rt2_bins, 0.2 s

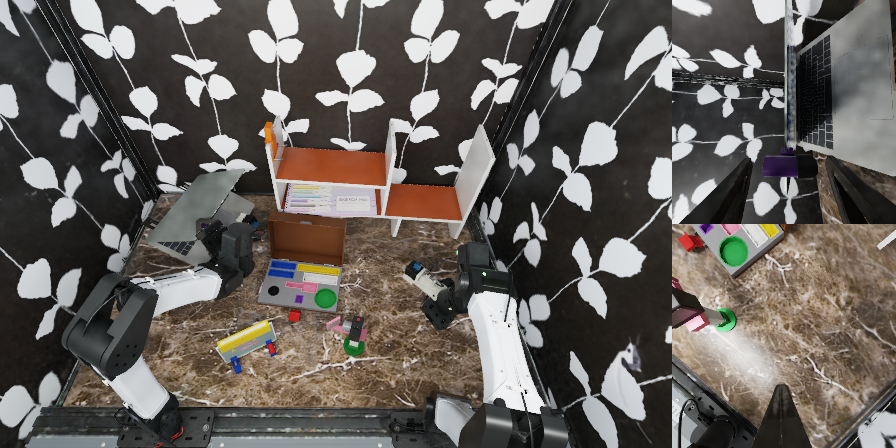R 226 -284 152, 29 29 -91, 71 -71 0, 0. L 429 272 181, 72 67 -17, -4 -21 -98, 77. Camera -131 -64 882, 65 -1 -76, 0 -100 2

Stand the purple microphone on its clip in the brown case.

0 128 128 128 128 128 128 255 128 128 128 128 128 129 50
